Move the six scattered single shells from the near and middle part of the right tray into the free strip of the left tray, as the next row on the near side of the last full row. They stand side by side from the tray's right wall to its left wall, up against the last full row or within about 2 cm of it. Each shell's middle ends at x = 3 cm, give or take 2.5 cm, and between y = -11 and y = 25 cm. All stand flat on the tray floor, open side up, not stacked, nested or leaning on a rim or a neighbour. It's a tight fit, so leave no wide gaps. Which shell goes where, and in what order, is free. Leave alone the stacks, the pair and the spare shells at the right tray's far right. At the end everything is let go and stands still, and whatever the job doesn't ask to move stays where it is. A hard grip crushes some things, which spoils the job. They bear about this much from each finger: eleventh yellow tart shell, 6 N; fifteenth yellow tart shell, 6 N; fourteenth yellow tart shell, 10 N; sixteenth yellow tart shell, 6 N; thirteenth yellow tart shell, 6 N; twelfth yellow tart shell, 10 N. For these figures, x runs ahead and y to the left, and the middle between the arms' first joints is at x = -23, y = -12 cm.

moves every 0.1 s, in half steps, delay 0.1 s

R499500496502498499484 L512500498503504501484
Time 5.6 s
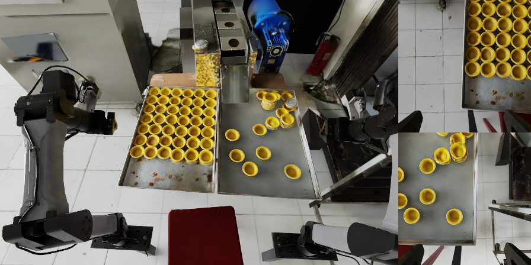C556 R604634338503588548600501493092 L418635349502588548600500495092

R496502495504494499484 L523502494504508501484
R493508492506488498491 L549512494506518500491
R490510491508484497500 L568516494509524501500
R487514492512476498500 L595522495513534500500
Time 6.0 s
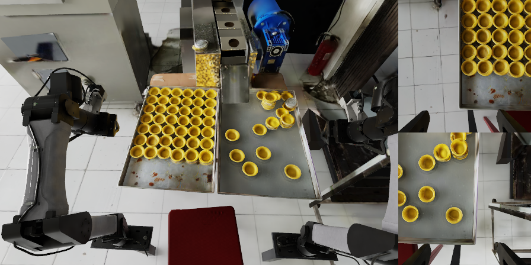C556 R603636337502589546600500496076 L423638349505588546599500489076

R484516495515470499500 L610528500515540499500
R480528498516462499500 L622534505516546499500
R475532502518456498500 L628534509518548496500
R472540503520448495500 L632532516521548495500
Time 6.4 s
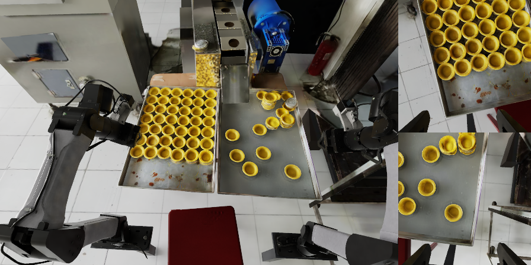C556 R602644335496588547599499510076 L445647347519588544592500460076

R470542506523442494500 L634528520521548493500
R470544510525438492500 L637526523523548492500
R470544512526436491500 L640530526520550491500
R470542517528434488500 L648542530514552493500
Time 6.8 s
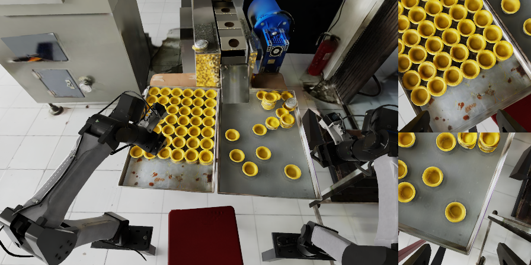C556 R599653333488587548595496532076 L463653347531585543580501440076

R470542517528432488500 L651546529513556494500
R471542520528432488500 L659542526513560494500
R474542522525432487500 L661540521512562492500
R476544523525434487500 L665534520514562491500
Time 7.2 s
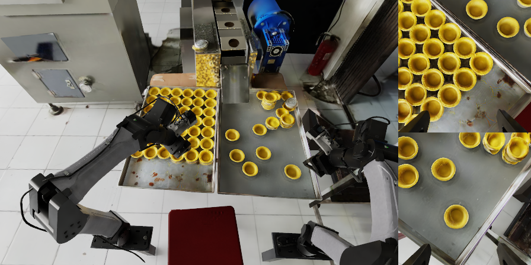C556 R596665334477585548578486561076 L488666350541585532557503418076

R477548525521436488500 L671520524514564487500
R479550526520440489500 L675510525516564486500
R481544525518444490500 L677512522514566485500
R482544523513450494500 L670524516511564488500
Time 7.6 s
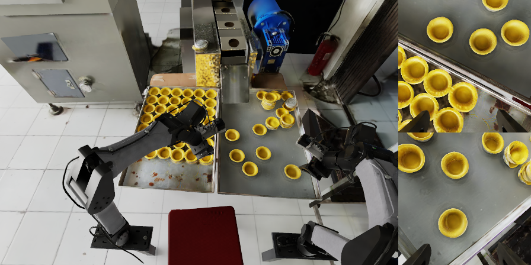C556 R595674337471584545557478579076 L512674354549584521531506405076

R480548522508454497500 L662538510508564491500
R481560517499462503500 L638552501503556497500
R479568512492466507500 L617560496497550499500
R477562506489474512500 L580558485492540503500
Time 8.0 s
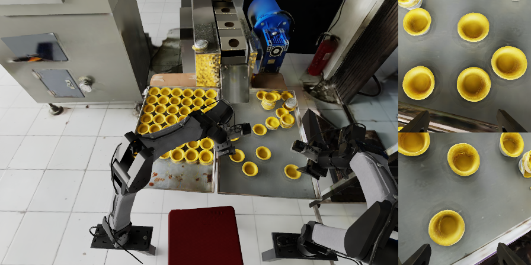C556 R595683340467587537541478588076 L535684359554583511506509401076

R477554500489478512500 L555554481491532505500
R475530496494486513500 L528532476491522503500
R475512496498490511500 L517512475492516501500
R477502495499492511500 L510500473491512499500
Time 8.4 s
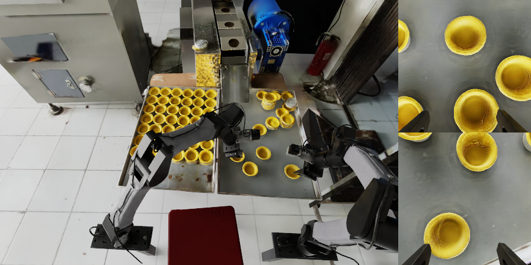C556 R595690341464588531536483592076 L541691359553585505496508400076

R477500493499494511500 L511498477493510498500
R478500493498494513500 L512498479493510498500
R478500493498494513500 L512498479493510498500
R480502492498496511500 L511500482493508498500
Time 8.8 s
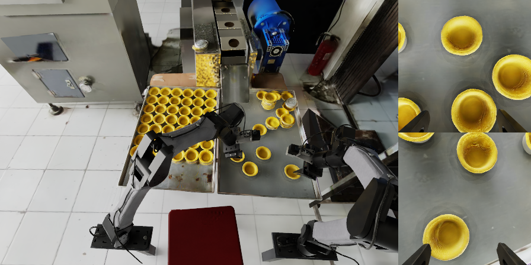C556 R594690341462587531534482592076 L541690358554584503494507400076

R485502494498498507500 L504506486494504500500
R491502492 L499510492
R494500496 L499506496
R499500496
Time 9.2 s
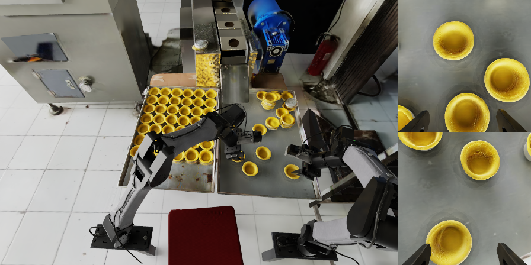C556 R592690341459586531534483593076 L542691356554584499492504400076

R501500496
R501500496
R501500496
hold
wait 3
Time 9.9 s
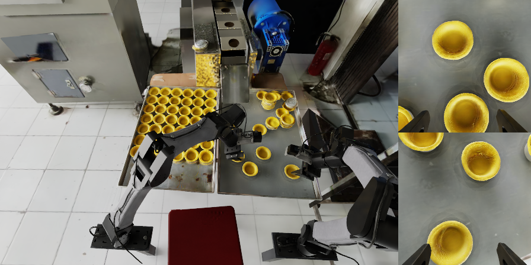C556 R592690340458586530534483593076 L542691356554584499492504400076

hold
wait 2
R498520494492500503500 L496520501499500504500
R495542487485500505500 L492540503496500508500
R494558483477500508500 L492558501492500509500
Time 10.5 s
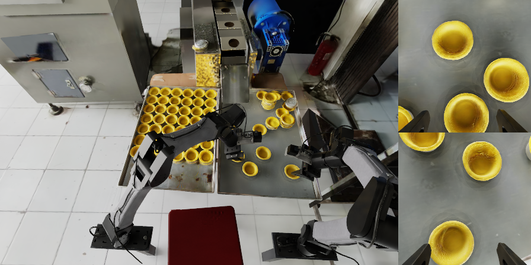C556 R592692340458586528534486593076 L542691356553584499492504400076

R494564481474500509500 L489570499491500511500
R497546491481500506500 L489558499492500509500
R498532494489500504500 L492540501496500506500
R499516498 L494522502
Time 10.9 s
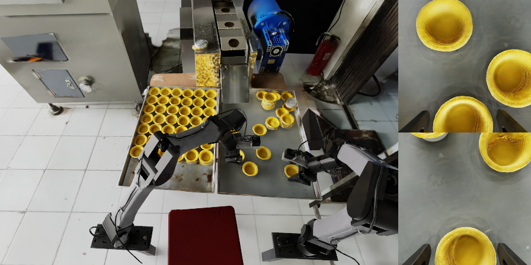C556 R591700337453587517534500594076 L541700355550587496492500400076

R501510502 L494516502
R501508502 L494516502
R501508502 L494516502
R501508502 L494516502
R501508502 L494516502
R501506504 L494516502
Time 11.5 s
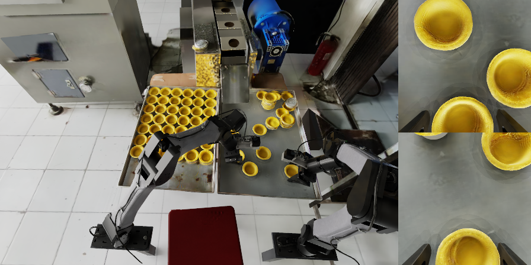C556 R590700336453587516534501594076 L541700355549587495492499400076

R501504504 L495512504
R502502506 L497506503
R501500504 L499500504
hold
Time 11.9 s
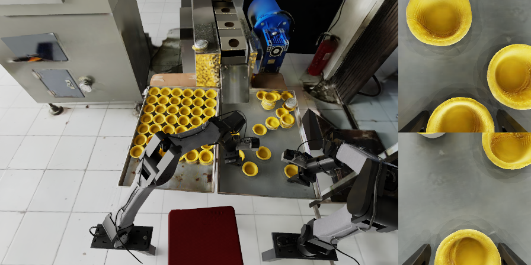C556 R591701337453587516534501594076 L541702355548587495492498400076

L499498503
hold
hold
hold
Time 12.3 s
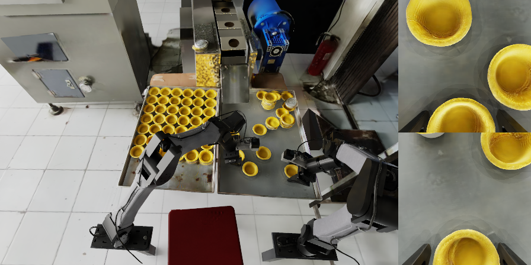C556 R591701337453587516534501594076 L541702355549587495491499400076

hold
R502500499500500500482 L500496500500500500482
R502500499500500500482 L500496500500500500482
R502500499500500500491 L500496500500500500491
hold
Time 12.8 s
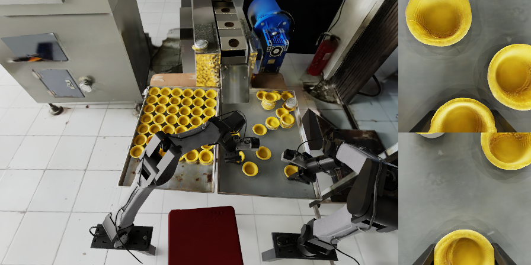C556 R591701337453587517534501594060 L541702355549587495491499400060

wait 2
R504468507513500495500 L503464503505500496500
R508438516528500488500 L506430506509500490500
R496402520543500483500 L506380506517500482500
R484378522553500482500 L507328508524500473500
R450392515549500489500 L486302503529498469500
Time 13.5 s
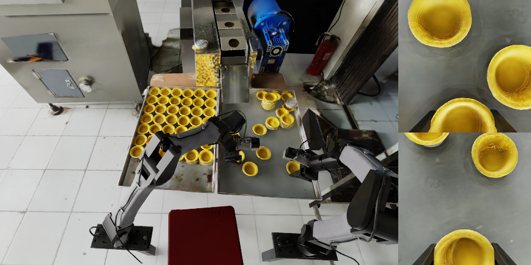C556 R590690339459585531533482593060 L541697355551586497491502400060

R423414509539502497500 L465302497529496467500
R386450505520502510500 L427352491524492473500
R367468512510506518500 L405398494521490476500
R353480516501512523500 L377448491517488482500
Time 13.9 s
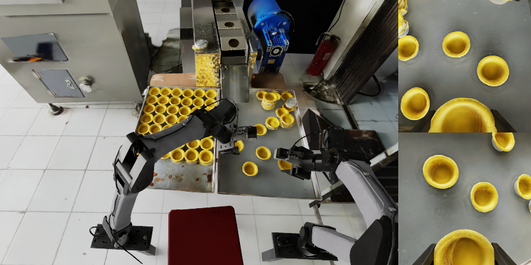C556 R572681337454581538526472592060 L531676353560580507495512401060

R348482520496516525500 L366470491516486484500
R346474525495520523500 L357474490518486483500
R342474533492522520500 L358472492521488482500
R339472536493524515500 L358472492524490483500
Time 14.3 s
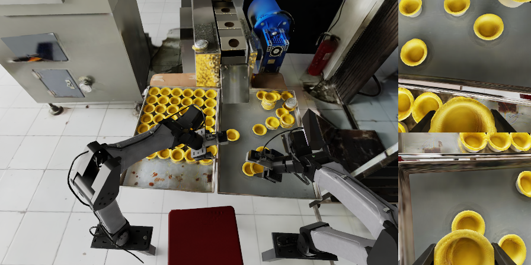C556 R545684332447581526524485596060 L503680349559580514506513401060

R335456548499526515500 L358476492525490487500
R335456554503526514500 L359496489521492493500
R335466554499524511500 L358516487514494497500
R356486549499522504500 L377532485504496501500
